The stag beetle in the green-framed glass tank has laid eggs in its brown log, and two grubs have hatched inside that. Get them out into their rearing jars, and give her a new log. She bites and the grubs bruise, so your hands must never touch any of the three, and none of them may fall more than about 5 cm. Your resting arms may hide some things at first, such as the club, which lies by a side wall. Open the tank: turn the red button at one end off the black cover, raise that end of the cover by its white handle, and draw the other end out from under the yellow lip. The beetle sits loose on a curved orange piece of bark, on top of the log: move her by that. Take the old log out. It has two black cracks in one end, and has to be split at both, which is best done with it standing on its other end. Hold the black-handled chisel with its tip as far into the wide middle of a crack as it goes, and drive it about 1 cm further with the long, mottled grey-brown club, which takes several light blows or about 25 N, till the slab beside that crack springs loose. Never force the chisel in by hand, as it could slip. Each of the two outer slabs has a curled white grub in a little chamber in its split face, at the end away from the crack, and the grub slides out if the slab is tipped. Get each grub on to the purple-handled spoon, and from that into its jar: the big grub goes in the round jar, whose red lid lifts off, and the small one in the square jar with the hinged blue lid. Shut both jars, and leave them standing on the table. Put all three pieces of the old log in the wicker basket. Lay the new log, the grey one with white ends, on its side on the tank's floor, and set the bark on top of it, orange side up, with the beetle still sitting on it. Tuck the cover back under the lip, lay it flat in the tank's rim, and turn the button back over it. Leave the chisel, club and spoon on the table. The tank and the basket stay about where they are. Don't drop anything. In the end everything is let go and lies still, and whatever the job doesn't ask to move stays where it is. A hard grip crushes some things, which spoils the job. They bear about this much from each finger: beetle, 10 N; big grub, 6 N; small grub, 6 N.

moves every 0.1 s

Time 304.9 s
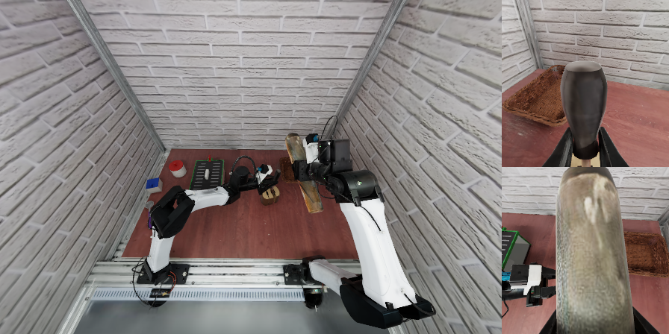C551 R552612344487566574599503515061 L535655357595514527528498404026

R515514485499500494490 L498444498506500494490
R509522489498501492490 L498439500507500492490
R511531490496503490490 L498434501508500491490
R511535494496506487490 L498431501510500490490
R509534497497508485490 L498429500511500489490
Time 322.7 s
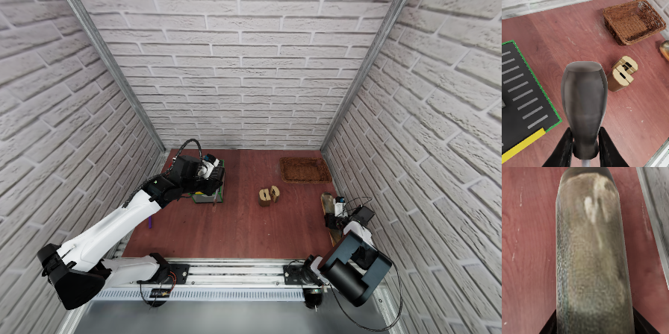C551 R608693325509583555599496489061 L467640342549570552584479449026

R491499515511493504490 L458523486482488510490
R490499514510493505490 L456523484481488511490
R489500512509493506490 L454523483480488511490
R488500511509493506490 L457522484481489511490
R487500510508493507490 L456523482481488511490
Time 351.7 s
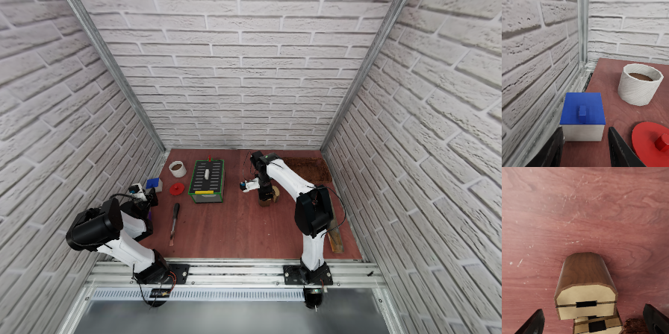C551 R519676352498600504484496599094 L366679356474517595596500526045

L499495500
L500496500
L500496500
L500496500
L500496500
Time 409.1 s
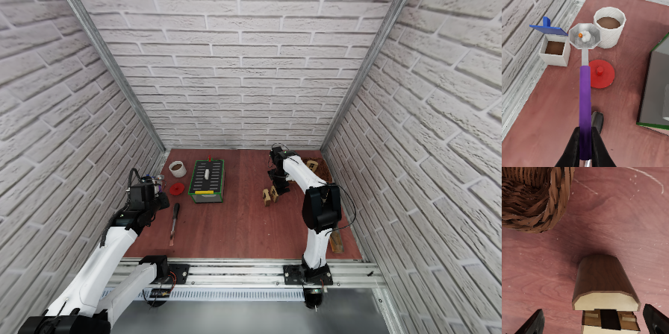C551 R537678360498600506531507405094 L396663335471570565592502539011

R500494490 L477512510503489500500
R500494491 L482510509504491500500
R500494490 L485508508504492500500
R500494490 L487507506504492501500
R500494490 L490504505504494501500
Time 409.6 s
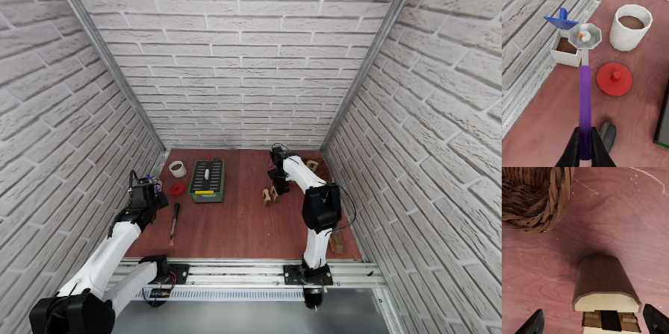C551 R537678360497600506531507405094 L391669337464569563588502548011

R500493490 L492504504503494501500
R500493490 L493505503503495500500
R500493490 L494507502502495500500
R500493490 L495508501502495500500
R500493490 L495506501501495501500
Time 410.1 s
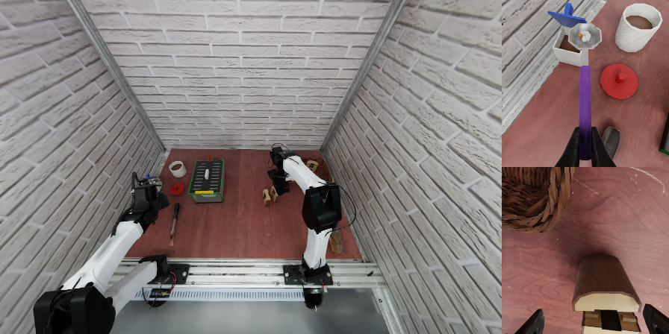C551 R537678360497600506531507405094 L389672337462569562586501552011

R500494490 L496503501502496501500
R500495492 L497500501502497501500
R500498494 L497499501502497500500
R500500496 L498499501
R500500497 L498499501
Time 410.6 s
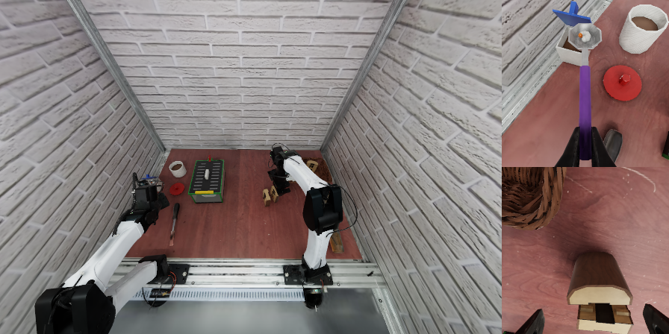C551 R538676359497600505531506405094 L388672337460568561584501554011

R500500497 L498499500
R500500497
R500500497
R500500497
R500500497
R500500498
R500500498
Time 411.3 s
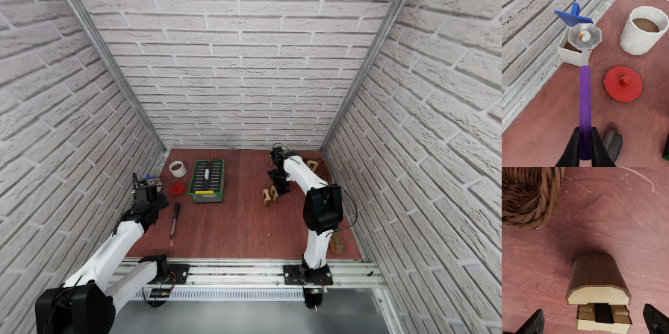C551 R538676358497600505531505405094 L388672337459568561584501555011

hold
hold
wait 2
L494508500
L488516501500498500500
L485521503499498499500
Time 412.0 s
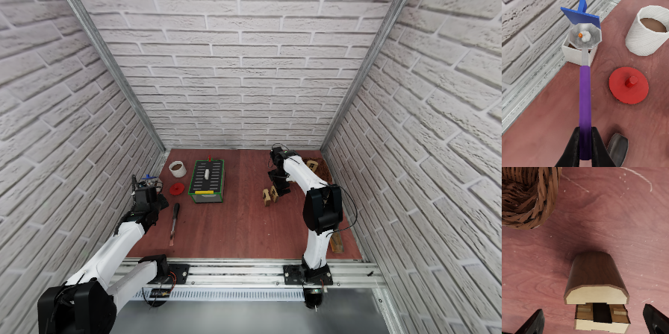C551 R538676358498600504531505405094 L386675336457568560582501558011

L486520507500499498500
L492511509
L495507512502503496500
L497504514502504494500
L497505513501504494500
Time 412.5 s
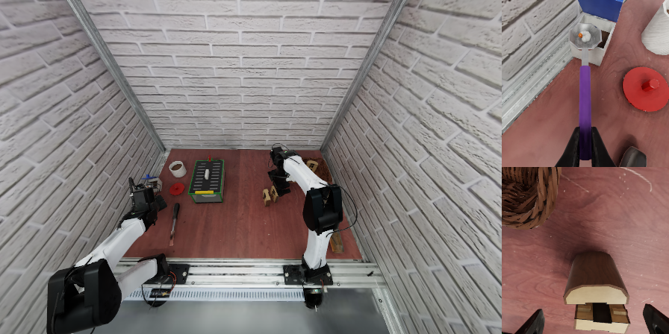C551 R538676358498600504531505405094 L381682337458570557580499560011

L499500515502504492500
L501494517504504492500
L501490518504503492500
L501489518504503491500
L501490517504502490500
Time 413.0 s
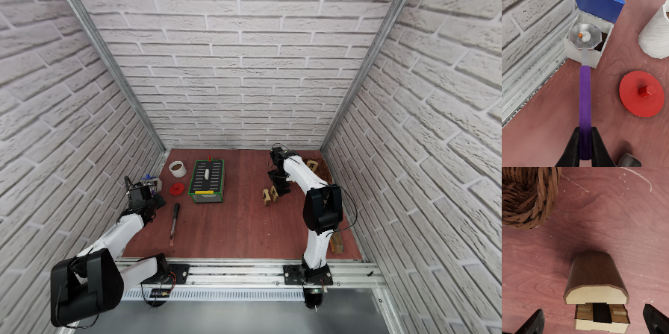C551 R538676358498600504531505405094 L380682341464572559580491560011

L501493514503502490500
L503496510501502492500
L504498506500503494500
L504498505500503495500
L503497504500502496500
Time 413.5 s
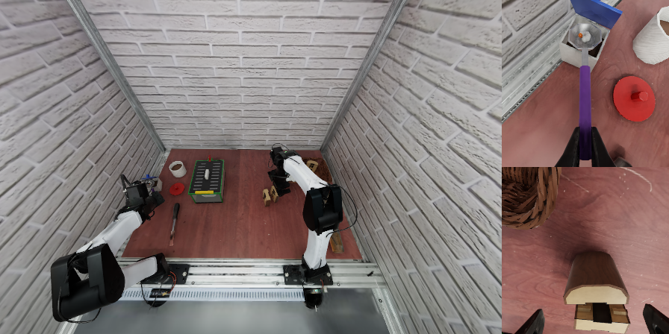C551 R538676358498600504531505405094 L380681343468573560579485559011

L503497504500502497500
L503496504500502498500
L503496504
L502496504
L502496504
L503496504
L502496504
L502496504
L502496504
L503495505502501492500
L504494506504500487500
L504493507506499483500
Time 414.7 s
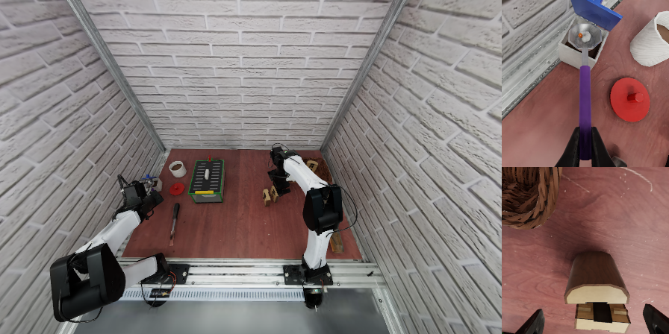C551 R538676358497600504531505405094 L379680343472573562577479560011

L506495507507498480500
L507495507507499479500
L507495507507499479500
L507493507508499479500
L508493507508499478500
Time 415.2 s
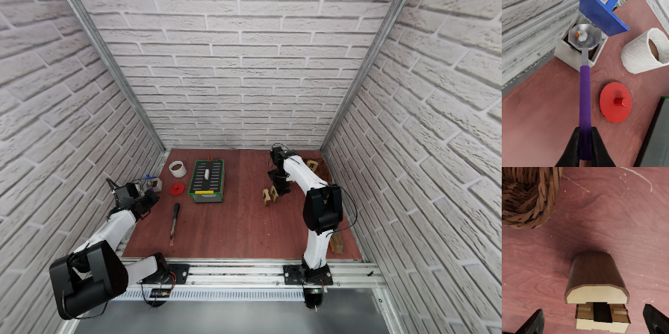C551 R538676358497600504531505405094 L379679344484573567566458562011

L508492507508499478500
L507491508509500478500
L507491508509500479500
L506490508510500479500
L507491509510500480500
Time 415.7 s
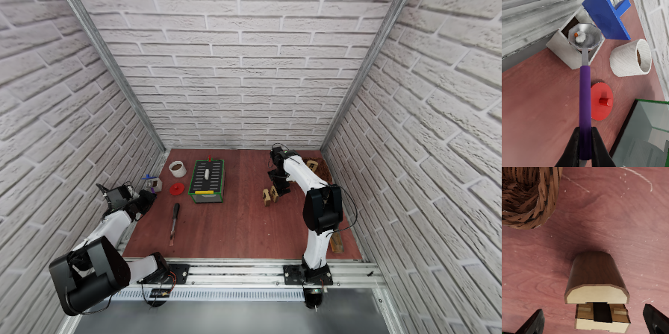C551 R538676358497600504531505405094 L380678345497569573550438560011

L508491508510499481500
L508493508511499483500
L508494506511499484500
L508497504510498484500
L507497504510498484500
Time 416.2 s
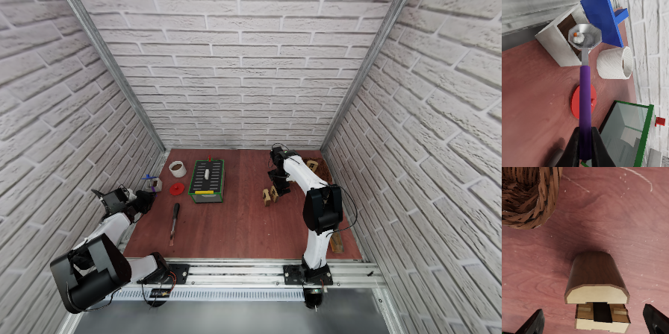C551 R538676358497600504531505405094 L381676347505560580534424555011

L507496505511498484500
L506496505511498484500
L506495504511499485500
L506495504511499485500
L505494504511499485500
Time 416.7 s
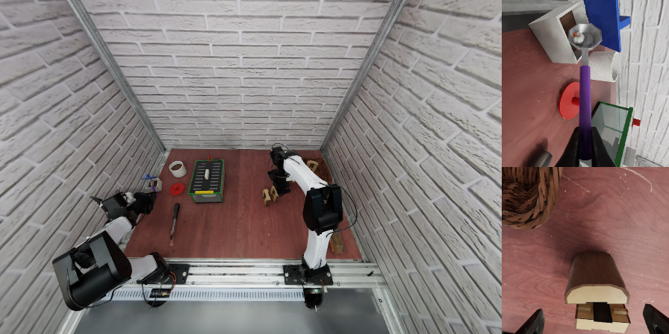C551 R538676358497600504531505405094 L381676348508550586516414548011

L506494504511499485500
L505494504511498485500
L505493503511498485500
L505493503512498485500
L504492503512498485500
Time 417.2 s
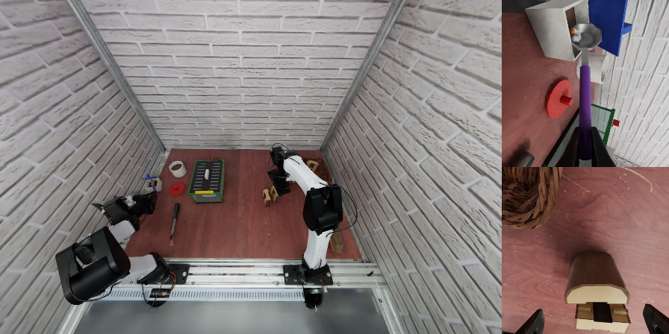C551 R538676358497600504531505405094 L381675348510540591500408540011

L504492503512499486500
L504491503512499486500
L504491502509500490500
L504491502507501494500
L504491501505502498500
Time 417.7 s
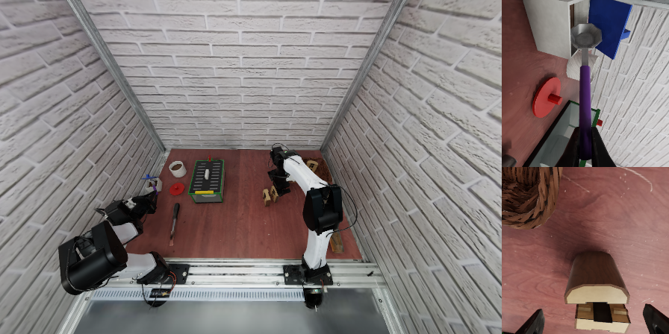C551 R538676358497600504531505405094 L381674349510529595484406530011

L504495500504503499500
L505498499502503499500
L505500499501503499500
L505500499501503499500
L505500499501503499500
L505500499501503500500
L505500499501503500500
L505500499501503500500
L505500499501503500500
L505500499501503500500
L505500499501503500500
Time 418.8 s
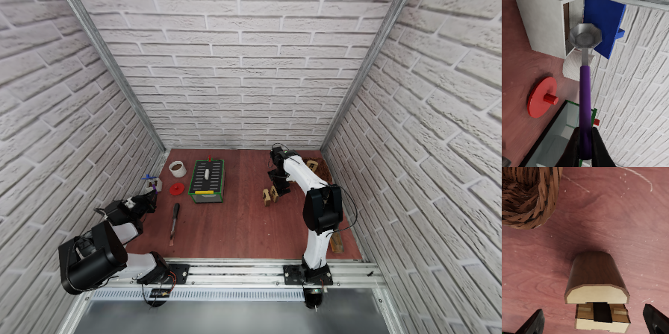C551 R538676358497600504531505405094 L382673350510527596483406529011

L504500499501503500500
L503501499
L502501499
hold
hold
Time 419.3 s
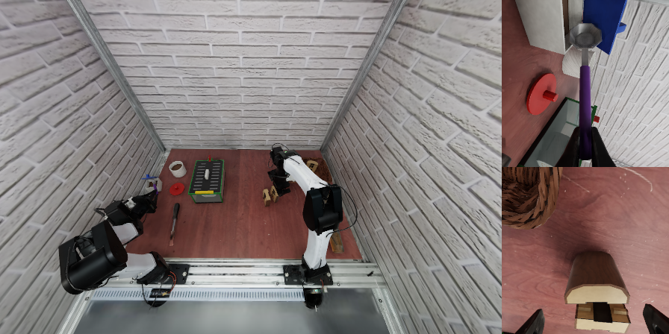C551 R538676358497600504531505405094 L383673349512527596483406528011

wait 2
R500506498 L503497490499502506500
R499512497 L505492480498503511500
R499521496 L508491477495505517500
R499527495 L510493479492506521500
R500525497 L511502482488507521500
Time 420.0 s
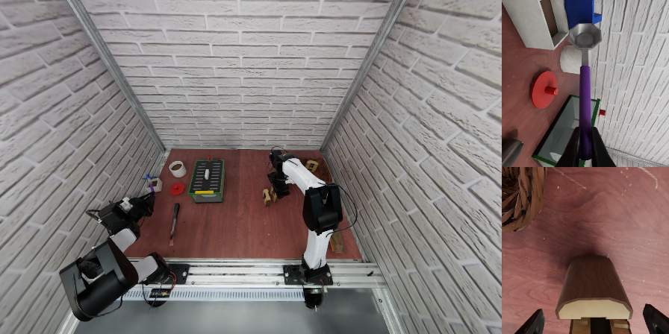C551 R537682357498600503532504405094 L384668343511529595502404529011

R500522500 L508506483486506522500
R500517501 L505502484486506523500
R500515500 L505500484487506525500
R500513499 L506498486488507525500
R501512498 L507497486488508525500
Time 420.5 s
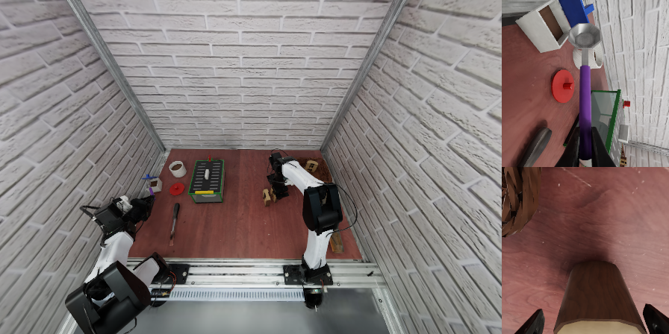C551 R537685358497600506532507405094 L386667338508543590532413538011

R501511497 L509494488489510525500
R501511496 L509491489490511526500
R501511495 L509490489490511526500
R502511494 L509490489491511526500
R502511494 L508490488491511526500
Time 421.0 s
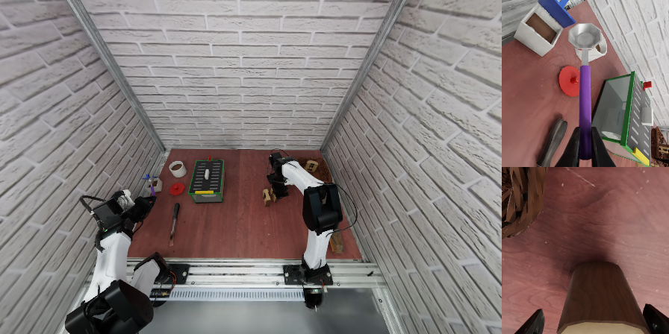C551 R537685359497600507532508406094 L390664335506552585559429539011

R502510494 L507489488491511526500
R502510494 L507488488491511526500
R502510494 L507487488491511526500
R501510494 L508487487492511526500
R502510494 L507487487492510527500
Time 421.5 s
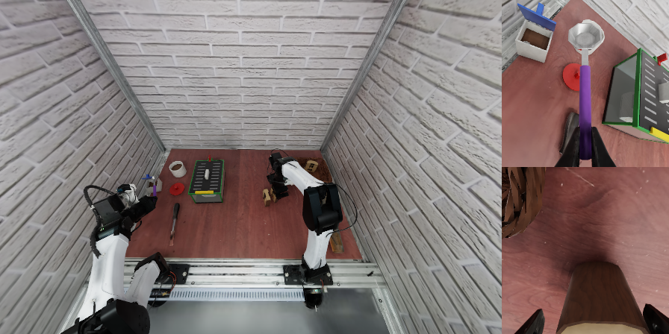C551 R537685358497600507532507406094 L394660332502560580585456531011

R502510494 L509487487492511526500
R502510494 L510486487493511526500
R502510494 L513486487493512525500
R502510494 L517486486494513524500
R501508495 L525488486495516522500
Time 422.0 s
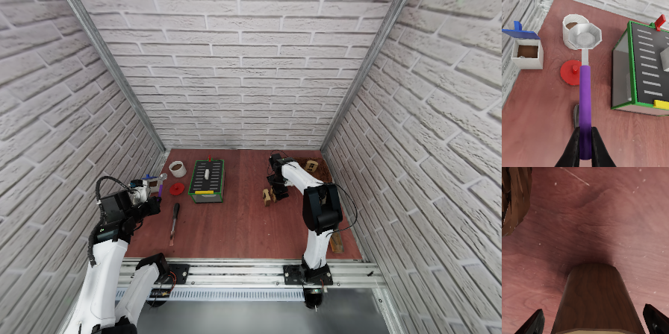C551 R537687357497600505532506405094 L401656329500565576598484513011

R500505498 L531489487496517520500
R500503499 L536492488497517514500
R500503499 L537493490498516510500
R500503499 L530493492500512506500
R500503499 L530493491500511504500
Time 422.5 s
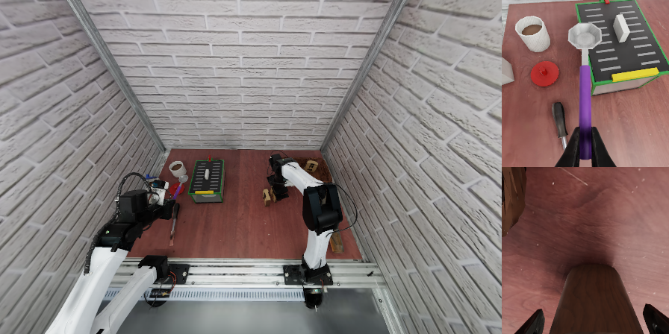C551 R537687357497600505532506405094 L417655327512567573599497486011

R500503499 L532492491501511503500
R500503499 L533492491501511502500
R500503499 L533492488501511501500
R500503499 L532492486501510501500
L533493485501511500500
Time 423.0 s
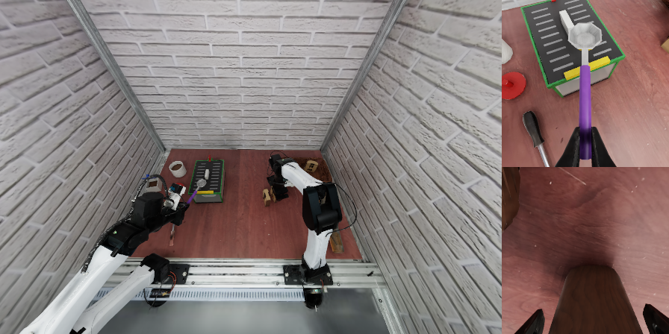C551 R537688357497600505532505405094 L434655323527568568593499463011

L532493482501510500500
L530494481501509500500
L531495479501509500500
L518495487501504500500
L517497487501504500500
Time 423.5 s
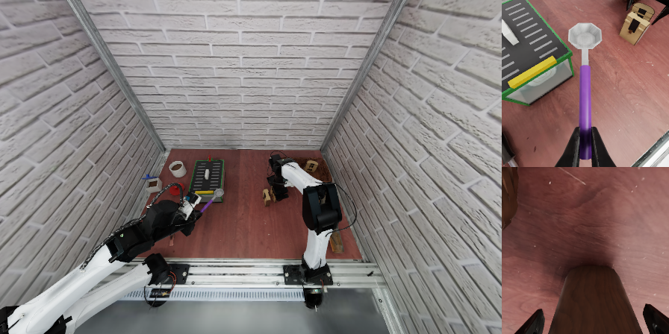C551 R537688357498600504531505405094 L450655313543568560582499443011

L520499486502505500500
L529500481502508500500
L520500488502505500500
L517510493501501500500
L517519495502500500500
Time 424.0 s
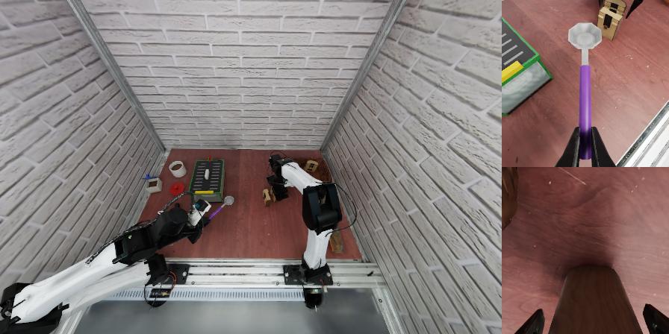C551 R537688357498600504531505405094 L460658307550568554573500432011

L521523493502501500500
L518528498
L513528505503495497500
L509525508503494496500
L509526509504493496500
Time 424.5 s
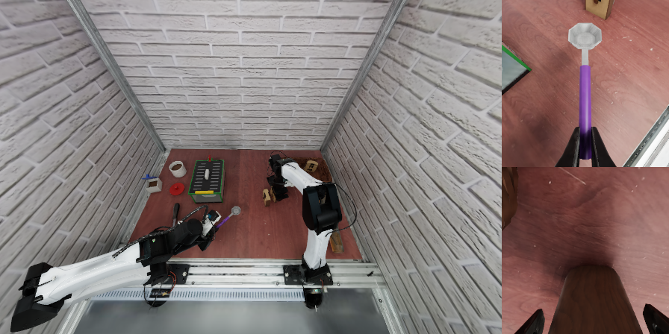C551 R537688357497600504531505405094 L465672304549571550571501429011

L511526511504493495500
L510524511504493495500
L510522512504494495500
L510516512505494494500
L510508511505495494500
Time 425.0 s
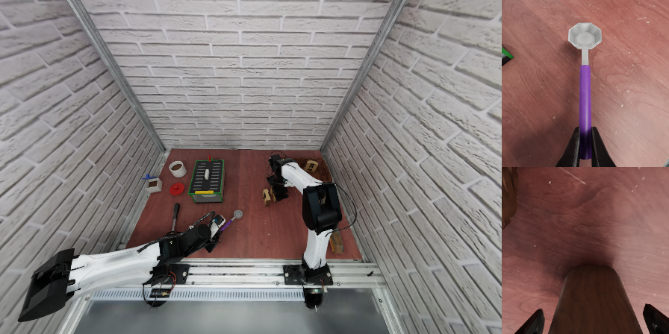C551 R537688357497600504531505405094 L468689305546572551573501432011

L509505511505495494500
L508504511505496495500
L506505510504496496500
L504502509504496497500
L503500508503497497500
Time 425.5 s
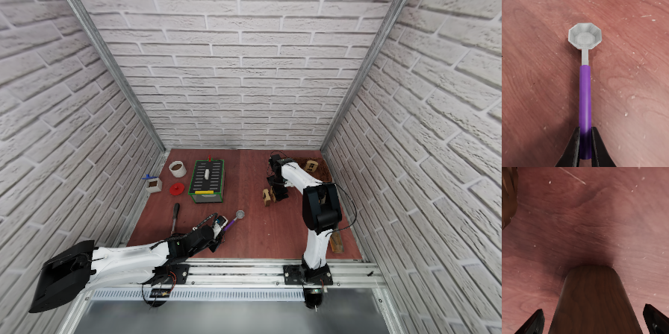C551 R537688357497600504532505405094 L470693307548570553574500432011

L503500508503497497500
L501503507503497499500
L501505506502497499500
L501505506502497499500
L501503506502497499500
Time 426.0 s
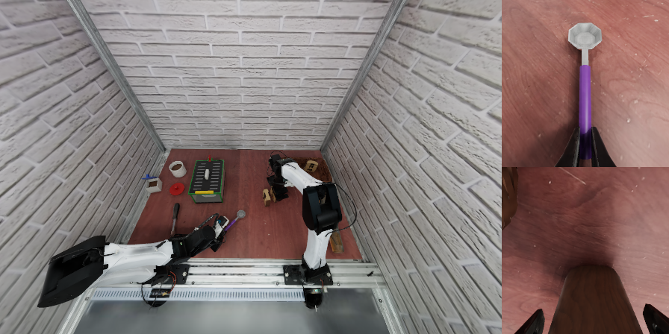C551 R537688357497600504531505405094 L471696308549569553574500433011

L500500506502497499500
L499498505502497499500
L498497505502498499500
L497499504
L497499503
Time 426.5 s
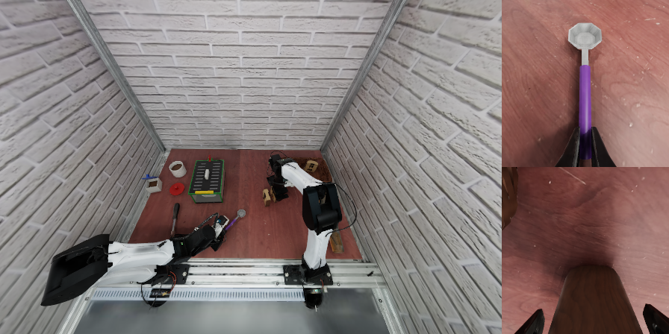C551 R537688357497600504531505405094 L472696309549568554574499433011

L498499502
L498499502
L498499502
L498499502
L498499502
L498499502
L498499502
L498499502
L498499502
L498499502
R500500500500499500495 L498499502
R500500500500499500495
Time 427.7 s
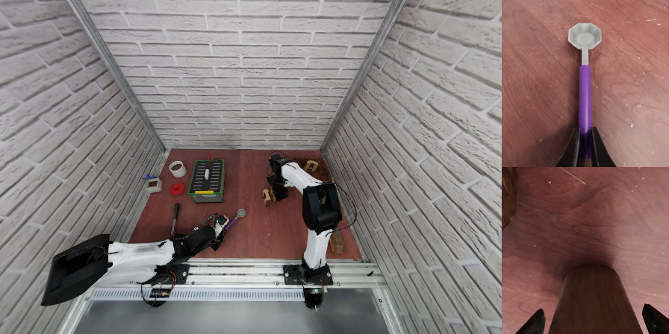C551 R537688357497600504531505405092 L472696309549568555575500434011

R500500500500500500490
R500500500500500500490
R500500500500500500490
R500500500500499500490
R500500500500499500490
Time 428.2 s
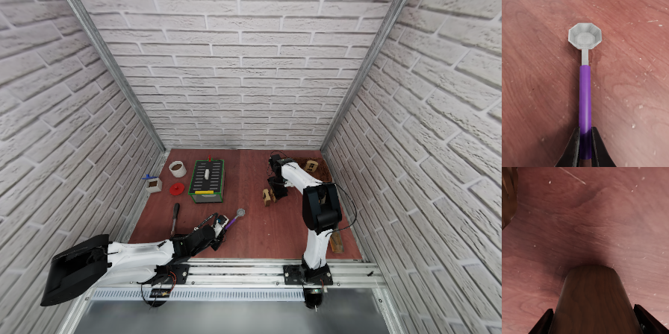C551 R537688357497600504531505405074 L471696309549567556575500434011

R500500500500500500490
R500500500500500500490
R500500500500500500495
R500500500500499500495
R500500500500499500495 L502500499
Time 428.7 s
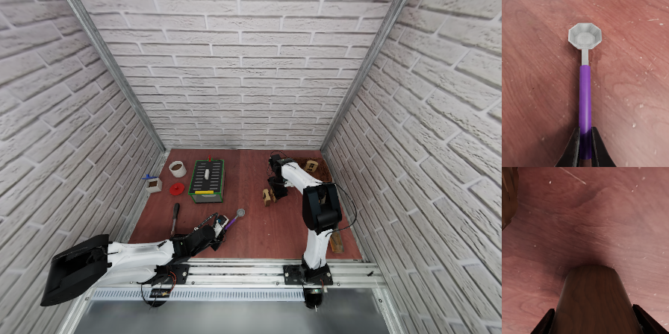C551 R537688357497600504531505405072 L471696309548568556575500434011

R500500500500500500505 L503500498499501499500
R505487501 L503500499
R509474503 L503500499
R508460503 L503500498
R506448505502499500500 L503500498
R506450502 L503500498
R507450497 L503500498
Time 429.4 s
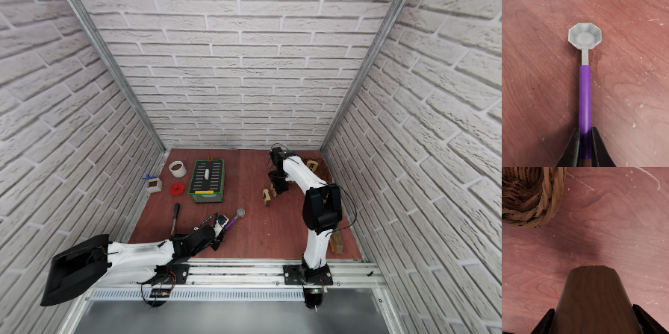C551 R537676359497600505532506405072 L471696309548568556575500434011

R507448495501499500500 L503500498
R507448495 L503500499
R500457493502492499500 L503500498
R494466489501485498500 L503500499
R489477487502479498500 L502500499
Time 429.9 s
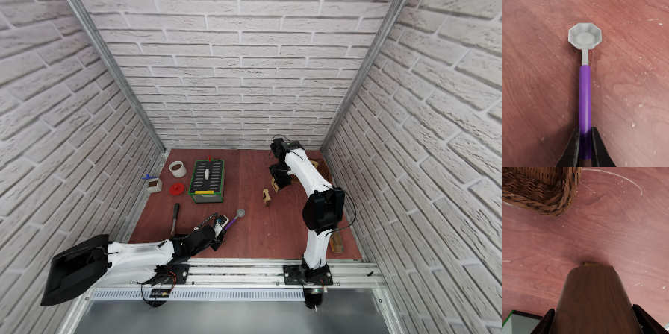C551 R536663358497600505538506408072 L471696309549568555575500434011

R484483487503475498500 L502500499
R482486489505473498500 L502500499
R483486490506473498500 L502500499
R484486491507473499500 L502500499
R484485493508473499500 L502500499
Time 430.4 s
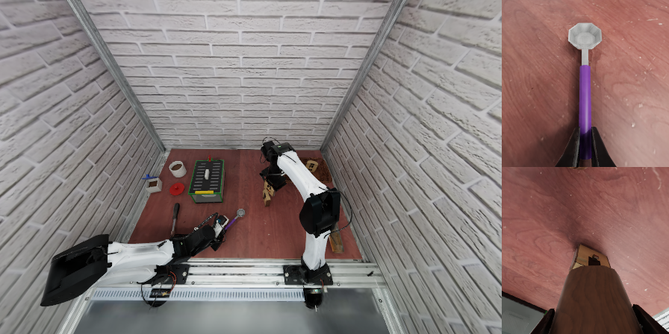C551 R527663353497600504565505424072 L471696309549568555575500434011

R484485494508473499500 L502500499
R483485495508473499500
R483485495509473499500
R483486495509473500500
R483485495509473500500
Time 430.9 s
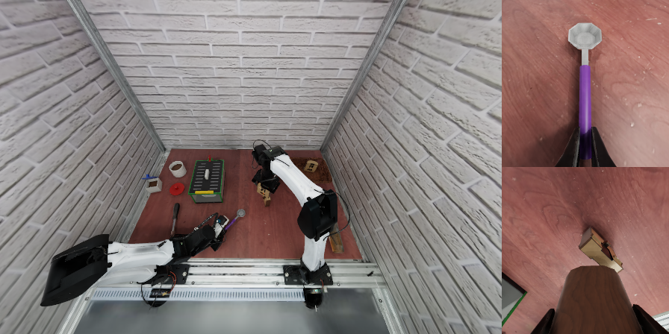C551 R519664349496600505586506449072 L471696309549568555575500434011

R482484497509473500500
R482484497509473500500
R482485496509473500500
R482485497508473501500
R482486496508473501500
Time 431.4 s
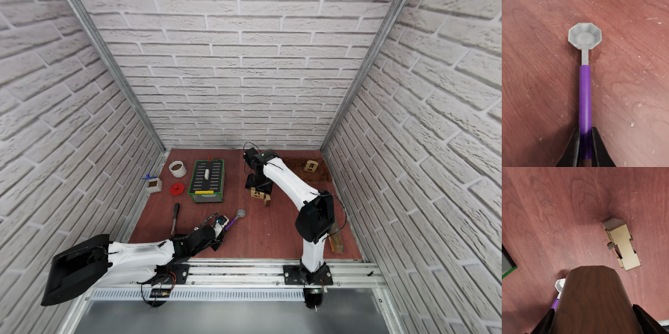C551 R511664345495600506598506479072 L471696309549568555575500434011

R481486496508473501500
R479486496508472501500
R479486497508472501500
R479486498508472501500
R479486499508473502500
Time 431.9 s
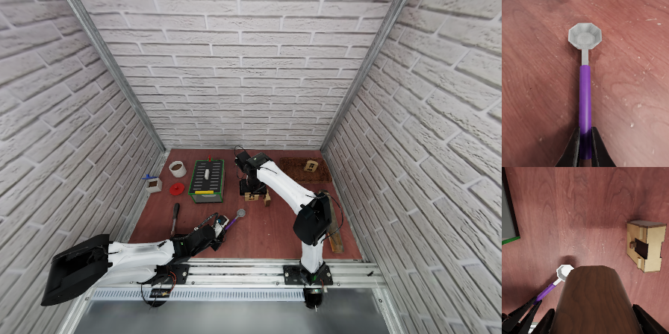C551 R504664341494600507599505512072 L471696309549568555575499434011

R477487500508473502500
R475487501508473502500
R474487501508472502500
R474490501508472502500
R474492500507472502500
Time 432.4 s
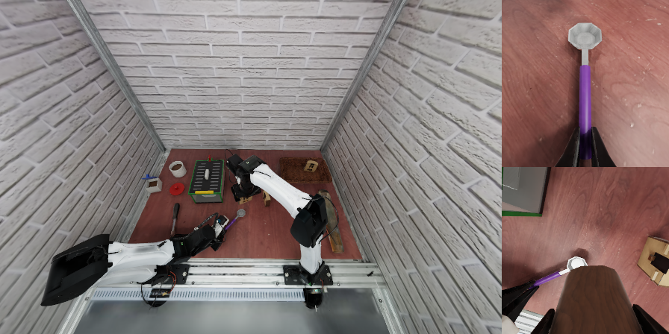C551 R496663337491599508590504544072 L471696309549568555575499434011

R474492500507472502500
R473491501507473502500
R473493501507473502500
R473495500507473502500
R480505502506480503500
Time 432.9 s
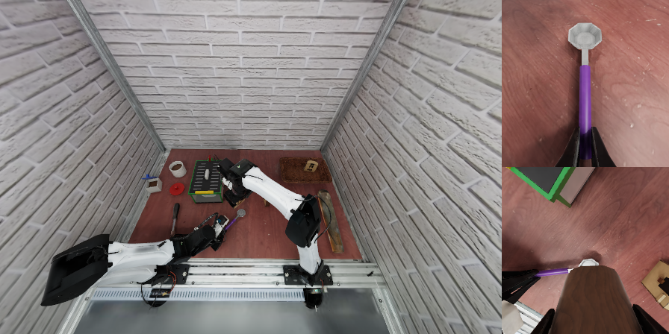C551 R488664334490599508572502570072 L472696309549568555575499434011

R486510505505486504500
R491514507505492504500
R494508507504495504500
R493502508505497505500
R492499509506498506500
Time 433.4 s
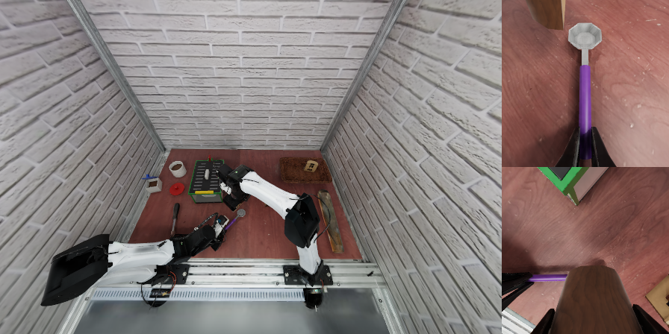C551 R487672334490599508566501575072 L472696309549568555575499434011

R494499507505498505500
R495498507505499505500
R494495507505499505500
R495495507505499505500
R495495507505499505500
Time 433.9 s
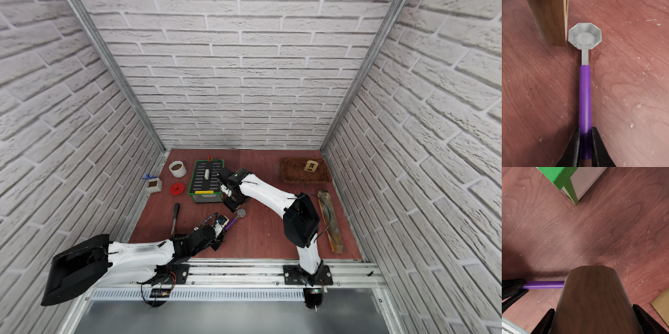C551 R487676334490599508566501575072 L472696309549568555575499434011

R495492506505499505500
R495489507505499505500
R495486507505499505500
R496486506505499505500
R496486506505499505500
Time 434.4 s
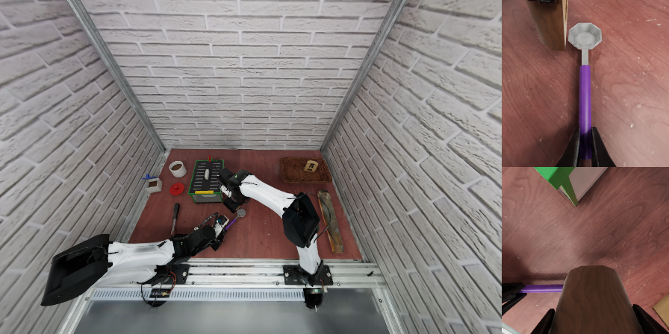C551 R486678334490599508566501575072 L472696309549568555575499434011

R497486505504499505500
R496484505504499505500
R496484505504499505500
R496484506504499505500
R496484505504499505500
R496484506505499505500
R496484505504499505500
R496484505504499505500
R497484505504499505500
R497484505504499505500
R497484505504499505500
R497484505504499505500
R497484505504499505500
R497485505504499504500
R497488504503499503500
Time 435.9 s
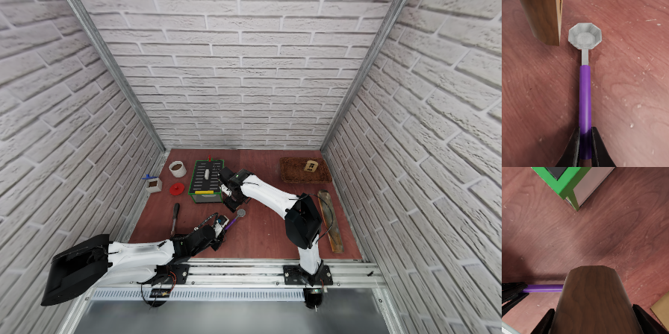C551 R486675335487599511565500576072 L472696309549568555575499434011

R498494502
R498497502
R498497503
R499497503
R499497503
R500502502502500502500
R501506501503500504500
R502509500505500505500
